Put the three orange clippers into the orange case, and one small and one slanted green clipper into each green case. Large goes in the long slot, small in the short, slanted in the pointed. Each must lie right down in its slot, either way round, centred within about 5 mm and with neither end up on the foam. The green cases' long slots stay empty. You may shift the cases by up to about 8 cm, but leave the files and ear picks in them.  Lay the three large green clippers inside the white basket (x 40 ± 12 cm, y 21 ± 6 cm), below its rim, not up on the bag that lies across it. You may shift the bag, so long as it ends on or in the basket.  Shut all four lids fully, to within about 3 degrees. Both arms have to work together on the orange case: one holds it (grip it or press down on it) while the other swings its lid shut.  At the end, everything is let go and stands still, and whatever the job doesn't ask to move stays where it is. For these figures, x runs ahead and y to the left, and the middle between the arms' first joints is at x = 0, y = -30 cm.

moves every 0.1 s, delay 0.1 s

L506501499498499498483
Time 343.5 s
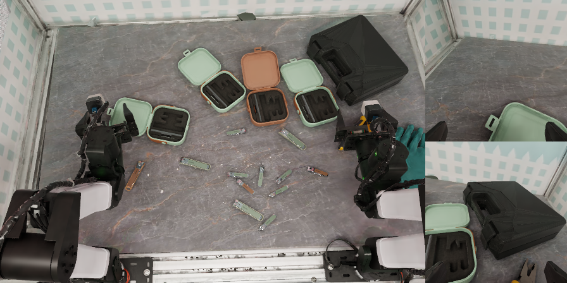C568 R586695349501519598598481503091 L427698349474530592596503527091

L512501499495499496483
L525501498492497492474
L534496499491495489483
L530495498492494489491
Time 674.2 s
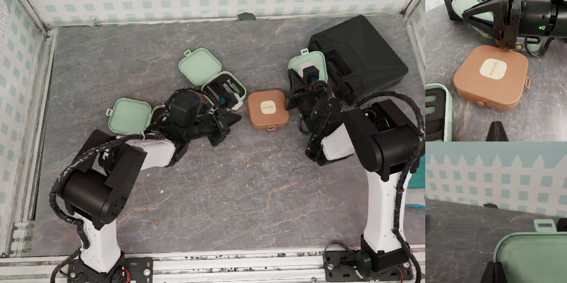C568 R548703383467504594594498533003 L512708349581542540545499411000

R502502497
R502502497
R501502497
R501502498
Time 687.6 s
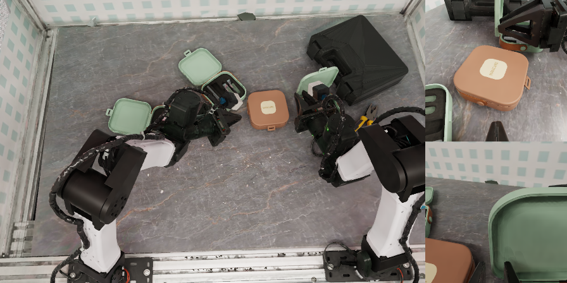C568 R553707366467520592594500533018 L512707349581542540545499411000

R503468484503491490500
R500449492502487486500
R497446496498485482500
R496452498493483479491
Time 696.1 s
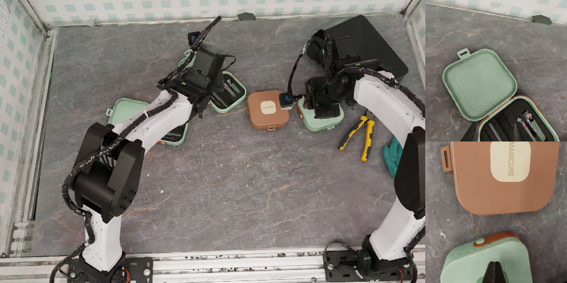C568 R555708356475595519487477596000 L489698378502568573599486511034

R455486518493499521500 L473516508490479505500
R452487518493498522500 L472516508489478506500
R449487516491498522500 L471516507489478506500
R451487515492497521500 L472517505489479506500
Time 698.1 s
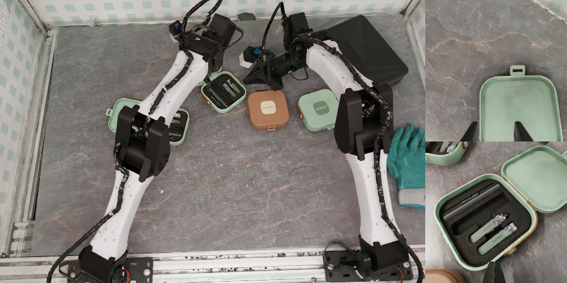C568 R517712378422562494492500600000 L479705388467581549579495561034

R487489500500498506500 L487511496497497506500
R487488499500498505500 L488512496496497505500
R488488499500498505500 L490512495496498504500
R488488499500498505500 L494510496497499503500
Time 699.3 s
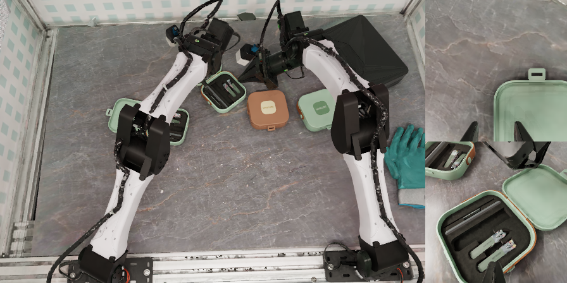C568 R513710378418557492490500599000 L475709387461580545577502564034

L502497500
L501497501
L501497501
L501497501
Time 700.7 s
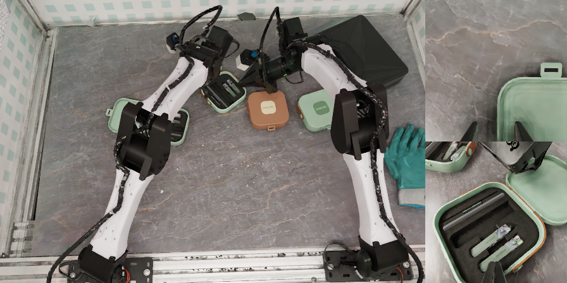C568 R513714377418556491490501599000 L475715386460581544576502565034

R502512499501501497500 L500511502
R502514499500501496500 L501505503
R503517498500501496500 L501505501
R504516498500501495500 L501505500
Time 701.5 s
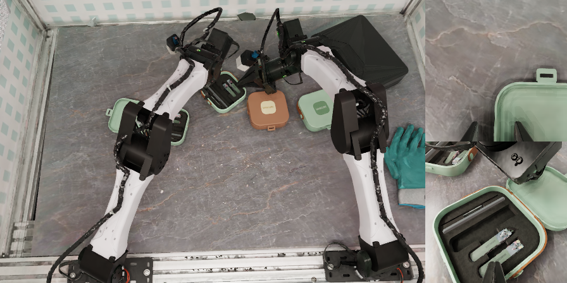C568 R512714377416554491489499599000 L475717387460579546575500566034

R504516499500502494500 L501504498
R505515498499502494500 L501504498
R505515499499502493500 L501504498
R505515498498502493500 L501504498
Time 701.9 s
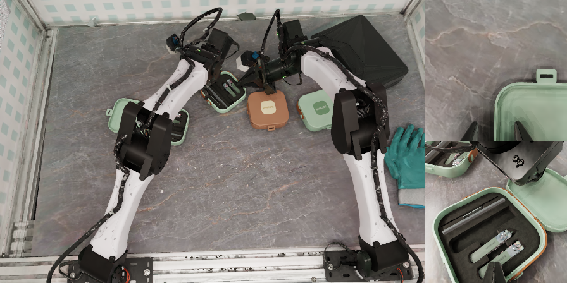C568 R512714377415552491488498599000 L475717387460579546575500566034

R505515498498502493500 L500504498
R505515498498502493500 L500504498
R505515498498502493500 L501504498
R505515499499502493500 L501504498
R505515498498501493500 L501504498
R505515498498501493500 L500503498
R505514499499502493500 L501503498
R505514500499502493500 L500503498
R505514499499501493500 L500503499
R505514498499501493500 L500503499
R505514499499502493500 L500502499
R505514499499502493500 L500502499
R505514499499501493500 L500502499
R505514499498501493500 L500502499
R505514499499502493500 L500502499
R505514499499502493500 L500502499
R505514500499501494500 L500502499
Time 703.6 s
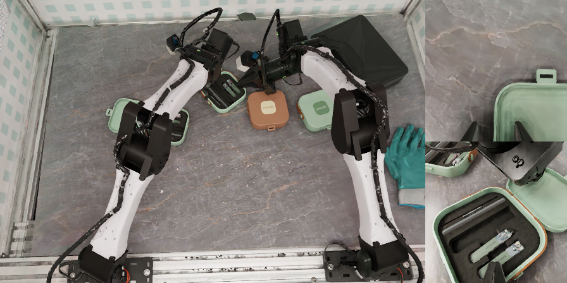C568 R512714377415553491489498599000 L475717387460579546575500566034

R505514499499501494500 L500502499
R505514500499501494500 L500502499499500500466
R505514500499502494500 L500502499499500500466
R505514500499502494500 L498503497498499501486
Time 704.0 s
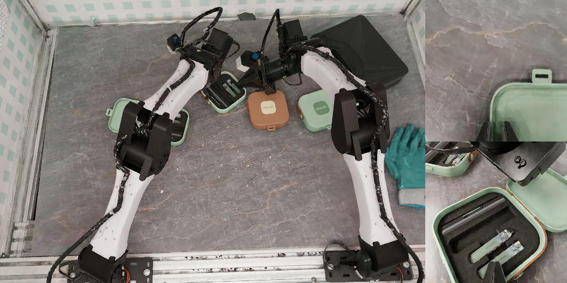C568 R512714377416553491489498599000 L475717388461579547576499566008

R504513499499501495500 L498503497
R505513498498501494500 L498503497
R505513498498501494500 L498503497
R504513499499501495500 L498498498501499503498
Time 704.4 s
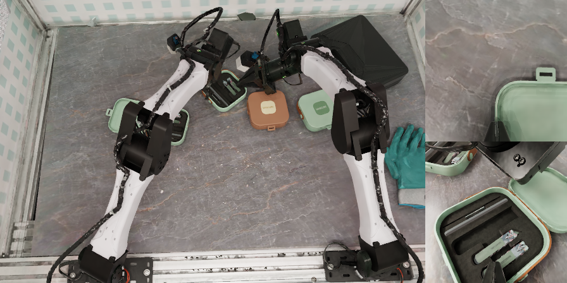C568 R512714377416553492489498599000 L475717388460579547575499566002

R504513499499501495500 L498492499505499506498
R504513499498501495500 L498488499510499510498
R504513499498501495500 L498485499515500514498
R505513499499501495500 L498482500518500516498
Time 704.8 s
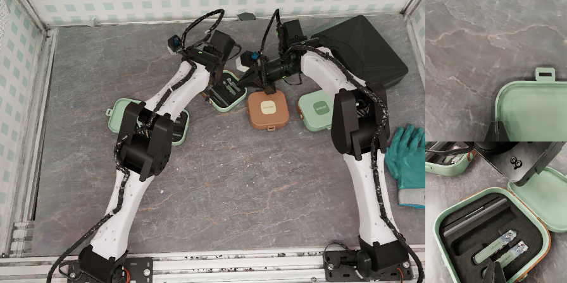C568 R512714377416553492489498599000 L475717387457576549575499566002

R505513499499501495500 L500480501520500517498
R505513499499501495500 L501479502520500518498
R505513499498501495500 L501482502515501513498
R505513499498502495500 L501485502509501509498
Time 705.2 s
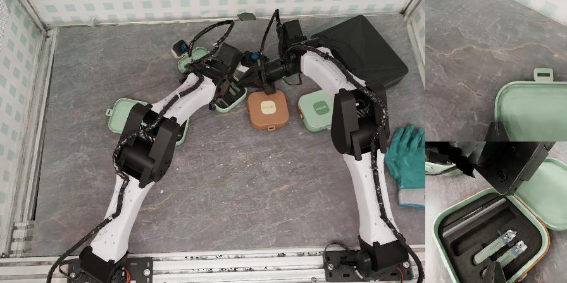C568 R512714377416553491488498599000 L475715386448562559574499567002

R505513500498502495500 L501487501507500508498
R505513500498502494500 L500487501506500507498
R505513500498502494500 L500487501506500507498
R505513500498502495500 L500488500506499507498
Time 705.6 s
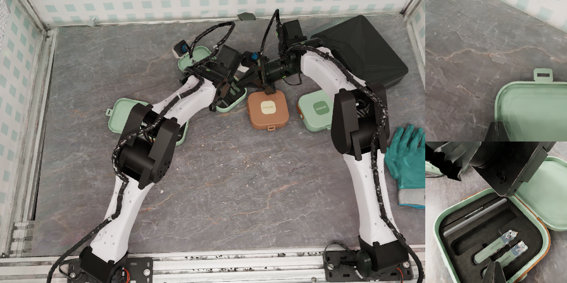C568 R512714377416553491488497599000 L475714387447559562575498566002

R505513500498502495500 L500488500505499506498
R505513500498502495500 L499489499504499506498
R504513499498502495500 L499490499504498505498
R504513499498502495500 L499490498503498505498
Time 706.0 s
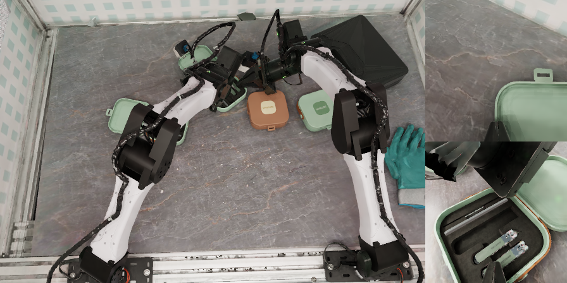C568 R512714377416553491488497599000 L475714387447556563576499565002

R504513499498502494500 L498491498503498504498
R504513499498502494500 L498492498502498503498
R504513499498502494500 L498493498502498503498
R503513499498502493500 L498494498502498502498
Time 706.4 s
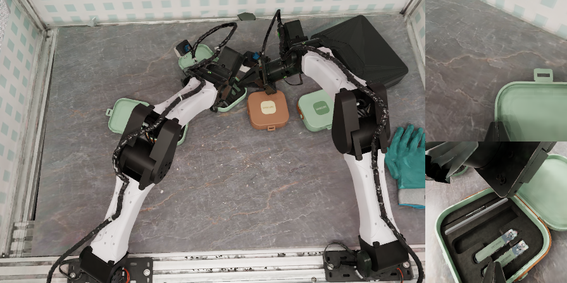C568 R512714377415552491488497599000 L475713387446555564576499565002

R503513500498502493500 L498494499
R503513500498502493500 L498496499
R502513500498502493500 L498496499
R502513500498502493500 L498496499
R502513500498502493500 L498496499
R502513500498502493500 L498496499
R502513500498502493500 L498496499
R502513500498502493500 L498496499
R502513500498502493500 L498496499
R502513500498502493500 L498496499
R502513500498502493500 L498496499
R502513500498502493500 L498496499
R502513500498502493500 L498496499
R502513500498502493500 L498496499
R502513500498502493500 L498496499
R502513500498502493500 L498496499
R502513500498502493500 L498496499500499501522
R502513500498502493500 L498496499500499501522
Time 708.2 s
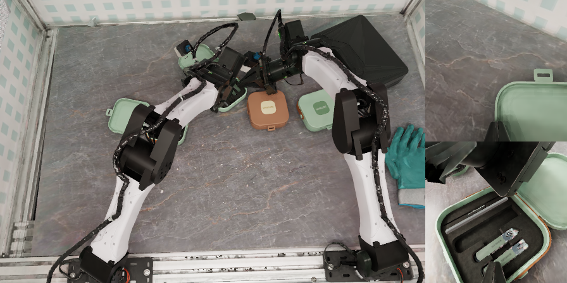C568 R512714377415552491488497599000 L475712387444553564575500566004

R502513500498502493500 L500498499500500500515
R502513500498502493500 L507504500498503495500
R502513500498502493500 L510500500497504493500
R502513500498502493500 L511494499497504493500
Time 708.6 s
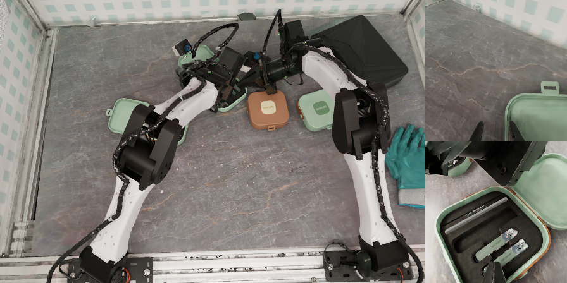C568 R512714377415552491488497599000 L472710387439548563573503568022

R502513500498502493500 L511488499497504493500
R502513500498502493500 L513482500499503493500
R502508500498502493500 L513483503498503490500
R501502500498502493500 L513484505498503487500
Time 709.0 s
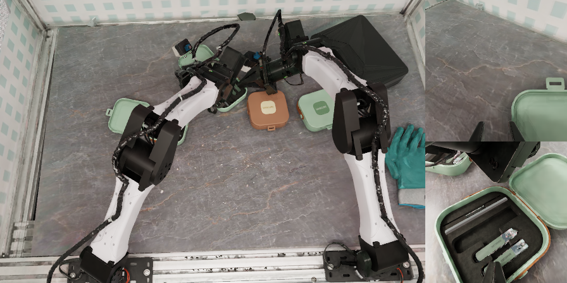C568 R512714377415552491488497599000 L472708384438549560573509568022

R500490499498502493500 L512487507493503482507
R498480499499501495500 L509489509490502479507
R497478498499501497500 L506491510492501481500
R496474500499503498500 L498501511489499480500
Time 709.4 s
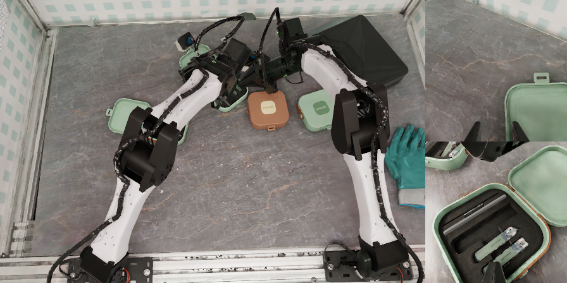C568 R513715377419559492490499599000 L477703384443558559575507565029

R496471503499506498500 L492512509484499480500
R494473509500512495500 L490515511484498480506
R492475513501516493500 L487515511486497482506
R493475512502514496500 L488513509491497485500
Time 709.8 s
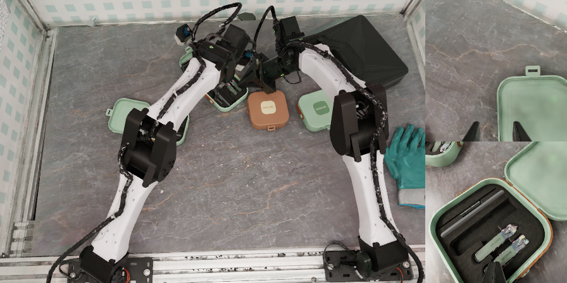C568 R513715377425566495497504600000 L478702384451571551576507564033

R493479514503512498500 L492512508494498487500
R495481514504509501500 L494509509497498489500
R495482513505508502500 L494507512500498489500
R496484512505508501500 L494506515501498490500
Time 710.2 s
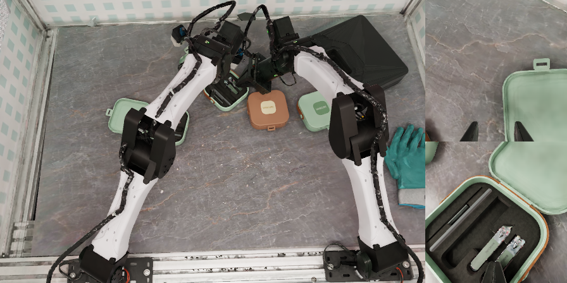C568 R511716378430572502508505600000 L477704383453576545576509564034

R496485510504506501500 L494505516502498490500
R496487509504504502500 L495503515503498491500
R497489507504502503500 L498502514503498492500
R497489506503501503500 L499502513503499492500
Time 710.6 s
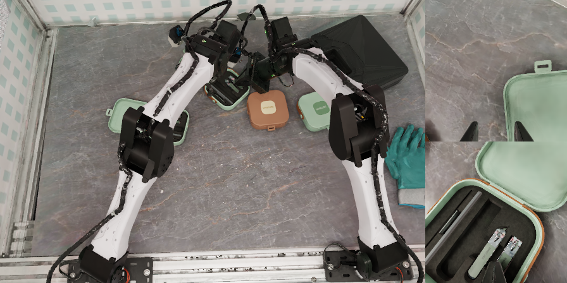C568 R511717380433574508515503599000 L476705383454577544576508565034

R497489504503501503500 L498501511502499493500
R498488503502500503500 L499500509502499495500
R498488503502500503500 L501500505
R498488502502500503500 L503499502
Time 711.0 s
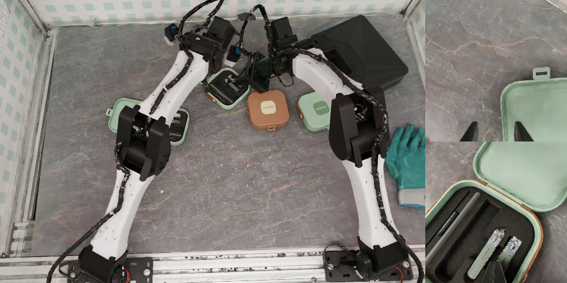C568 R511717381433574509516502599000 L474706386458579544575503566034

R498488502502500503500 L503499501
R498489502502500503500
R498489502502500503500
R497489502502499503500
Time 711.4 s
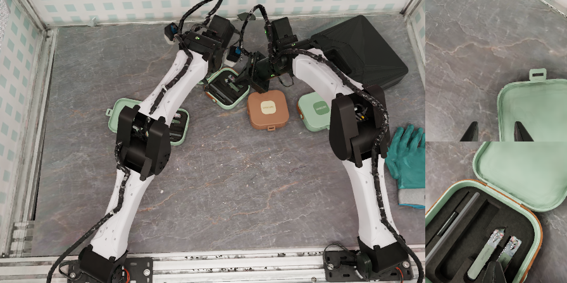C568 R511717381433573509516502599000 L475705386459579545575501566034

R497489502502499503500
R497490502502499503500
R497490502502499502500
R497490502502499502500
R497491502502499502500
R498491502502499502500
R498491502502499502500
R497491502
R497491501
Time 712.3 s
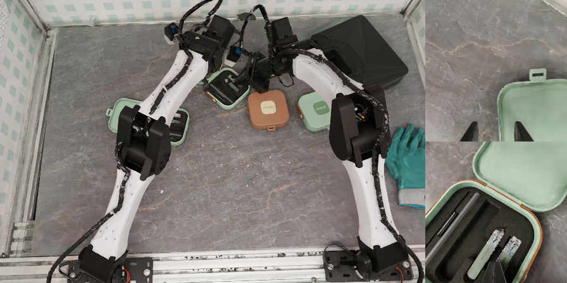C568 R511717381433573509516502599000 L475705386459579545575501566034

R497491501
R498492502
R498494501
R498497501
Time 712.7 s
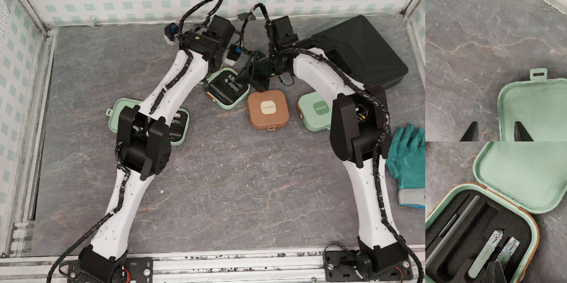C568 R511715381432573510516501599000 L475705386459580545575502566034

R498498500
R498498501
R499499501
hold
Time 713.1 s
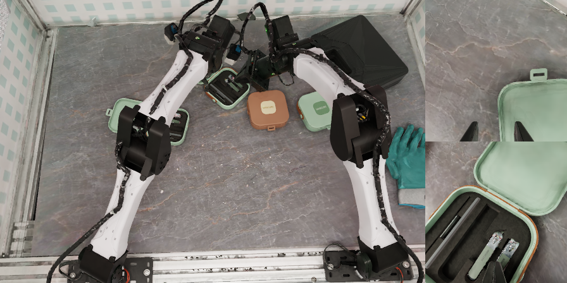C568 R510714381432572510516501599000 L475705386459579545575502566034

hold
R500502499
R500503499
R500502499
R501503499
R501503499
R502505500 L501506500501499500500
R502507500500499500500 L501512500501497501500
R504513501499497500500 L501518500501496501500
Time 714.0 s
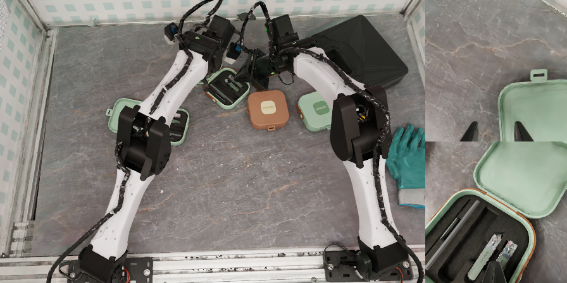C568 R510714382431572510515501599000 L475706386458579545575502566034

R505518502499495499500 L502523500501495501500
R507523503498495499500 L503522501502495500500
R509531501496496498500 L503517502503495500500
R509534497494496498500 L503515501502495500500
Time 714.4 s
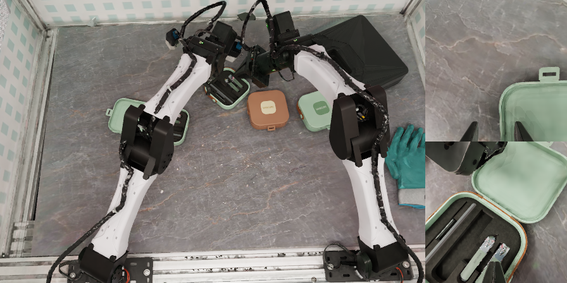C568 R510713384430571511511496599000 L475711386455578543572503569034

R507530495494497498500 L503510500502497500500
R505525495495498499500 L503508500502497499500
R505525495495498498500 L502510498
R505526495495498498500 L503513497500497500500
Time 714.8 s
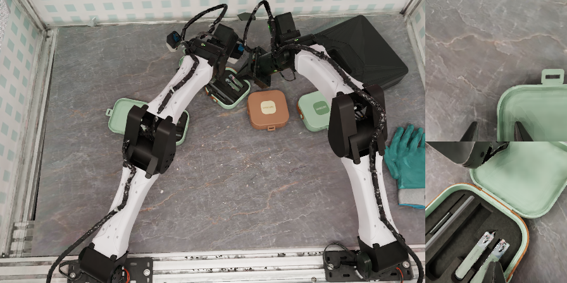C568 R511715384430571509509497600000 L475713387454577544570501572034

R505528495494498498500 L503516497500497501500
R505528495494499498500 L503516497
R505527495494500498500 L502515495
R505527495494500497500 L502515493497500502500
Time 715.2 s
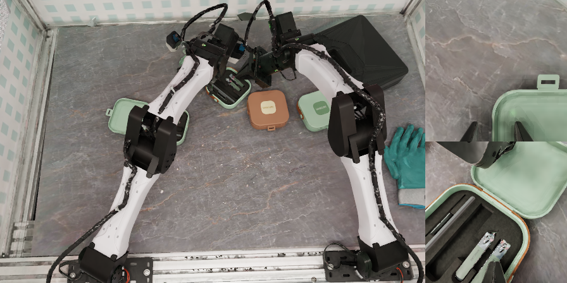C568 R512715384429570507507497600000 L475714389454576545568498573034

R504527495495500497500 L502515493496500502500
R504527495495500497500 L502515492496500502500
R504527495494500497500 L502514493496500502500
R504526495495500497500 L502514492496500502500
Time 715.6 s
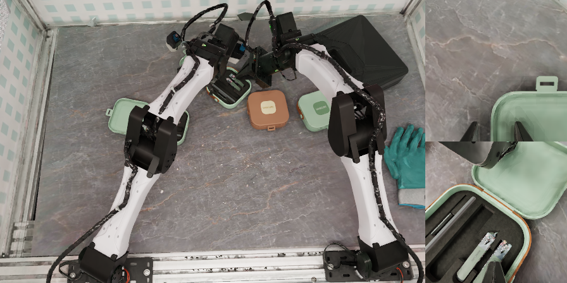C568 R512716384428569507507497600000 L475714389454576545567497574034

R505524496495501496500 L501513492496501502500
R506523496496502495500 L501512492496501502500
R506523497496502494500 L501512492496501502500
R507523497497502494500 L500510490495501503500
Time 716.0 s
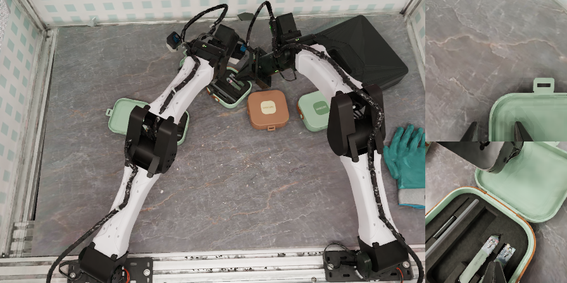C568 R511716384426567505505499600000 L475715390454576546567496574034

R507522497497502494500 L500510490495501503500
R507522497497502494500 L500509490495501503500
R507522497497502494500 L500509490495501503500
R507522497496502494500 L500509491495501502500
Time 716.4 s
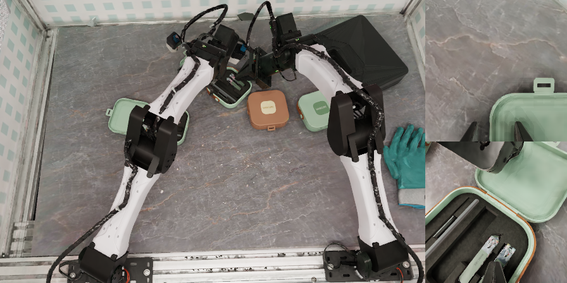C568 R511716384426567505505499600000 L475715389454576546567496574034

R507522497496503494500 L500509492495501502500
R507522498496503494500 L500509492496501502500
R508522498496503494500 L501508493496501502500
R508522498496503494500 L501508494496501502500
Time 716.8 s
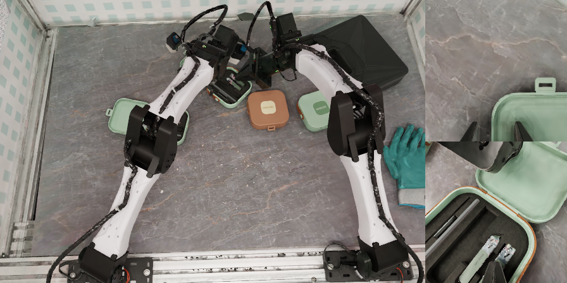C568 R511716384426567504504499600000 L475715389454576546567496574034

R508522498496503493500 L501507495497501501500
R507522498496503493500 L502508496
R507522498496504493500 L502508497
R508522498496504493500 L503505499
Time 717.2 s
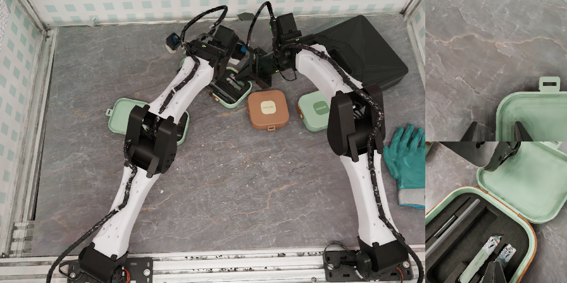C568 R511716384426567504504498600000 L475715388453576544567498574034

R508522499496504493500 L503505499
R508522499496504493500 L503505498
R508522498496504493500 L502506498
R508521499496504493500 L503505499
R508522498496504493500 L502504498
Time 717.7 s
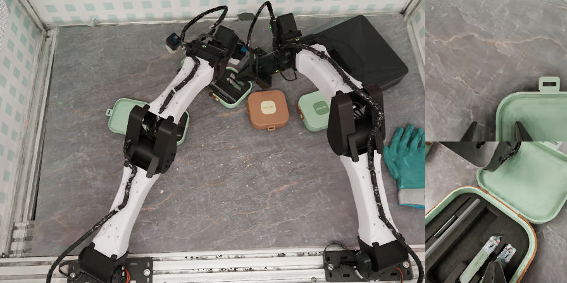C568 R511716384426567504504498600000 L475715388453576545567498574034

R508521499496504493500 L502504499
R508522498496504493500 L502504499
R507522498496504493500 L501503498
R507522498496504493500 L501503498
R507522498496504493500 L501503498
R507521498496504493500 L501503498
R507521498496504493500 L501503498
R507522498496504493500 L501503499
R507522498496504493500 L501503499
R507521498496504493500 L501502499
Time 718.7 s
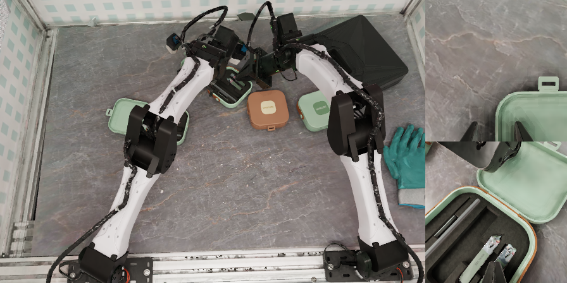C568 R511716384426567504504498600000 L475715388454576545567497574034

R507521498496504493500 L500502498
R507522498496504493500 L500502498
R500500500500500500500 L500500500500500500500
hold
hold
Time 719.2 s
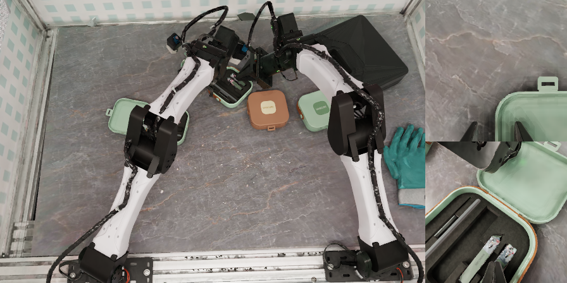C568 R512716384425566504503498600000 L475715388454576545567497574034

L498494500
R497501500 L497492501
R497501500 L497487501
R497501500 L497487501
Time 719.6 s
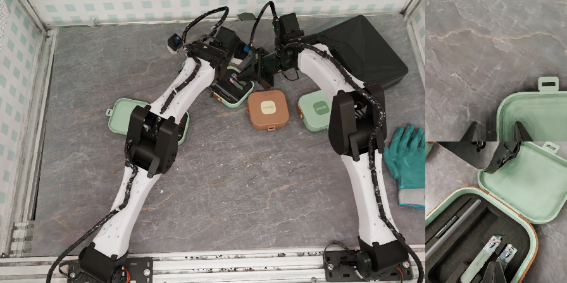C568 R513716384425566503503498600000 L476716388454577545568498574034

R497501500 L496490500
R497501500 L497490501
R497501500 L497490501
R497501500 L497490501
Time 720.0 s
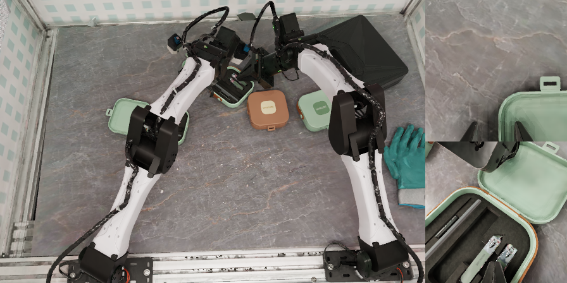C568 R513716384425566503503498600000 L476716388453577544568499574034

R503496500 L497490501
R508490499 L497490501
R508490499 L497490501
R512487499 L498491502
R515484499 L498491503
R516481498 L499491504
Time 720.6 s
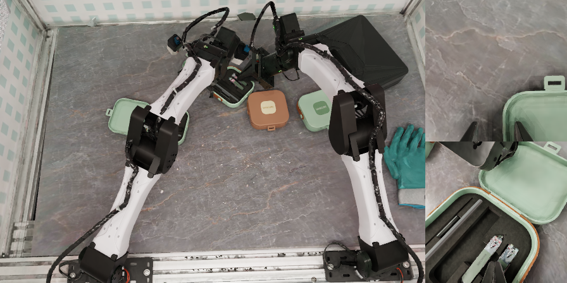C568 R513716383425566503502499600000 L475716387453577543568501574034

R514480498 L499491505503499498500
R514478499 L499493507504499498500
R514476499 L499495509505499498500
R513474499 L500491514508499496500
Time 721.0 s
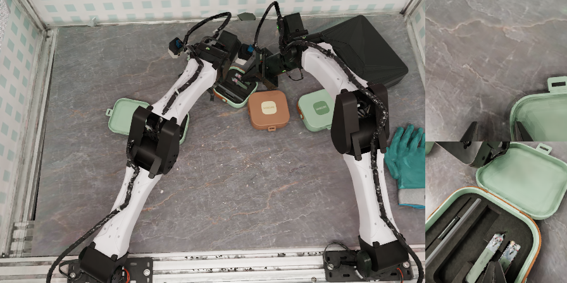C568 R516716383426567502503501600000 L475717384451578540568506573034

R511474500 L499494515507499495500
R508474501503501500500 L499496515507498494500
R506474501504501500500 L499496515506498494500
R506474501504501501500 L499496515506499494500
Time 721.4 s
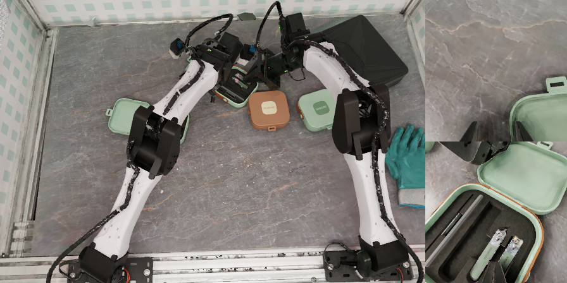C568 R517716382426567501503502600000 L475717384450576541568506573034

R506474501504501501500 L500496515506499494500
R506474501504501501500 L499496515505499494500
R504475502504500501500 L499496515505498494500
R501475503504499503500 L498496515505498493500
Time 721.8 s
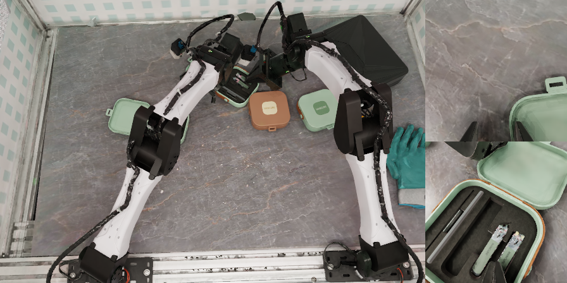C568 R519716382429570502504502600000 L476717384450576542569506573034

R498476504504499504500 L498496515505498493500
R495478504504498505500 L498495514505498493500
R493483502503498505500 L498495514505498493500
R493489501502498504500 L498495514505498493500
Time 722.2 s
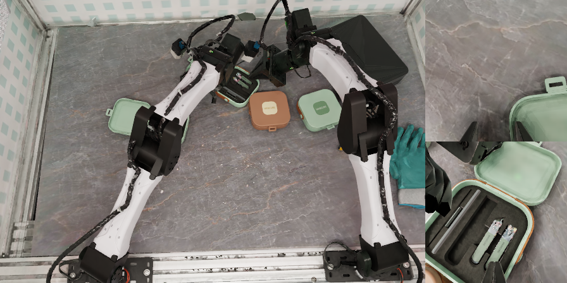C568 R521713383429571504506500600000 L476717384449575542569506573034

R493495499501498504500 L498495514505498493500
R493496499501498503500 L498495514505498493500
R494496499501498503500 L498495514505498493500
R494497499 L498495514505498493500
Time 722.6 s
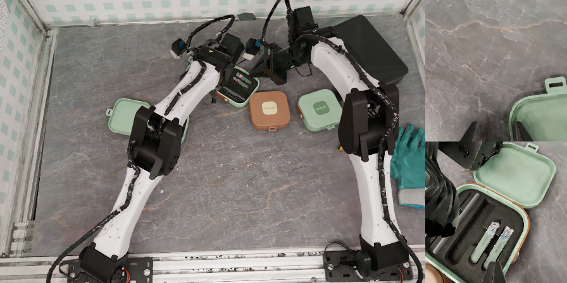C568 R521711384428569505506499600000 L476717384449575542569506573034

R495497500 L498495514505498493500
R496498500 L498495513505498493500
R496499500 L498495513505498493500
R497499500 L499495513505499494500
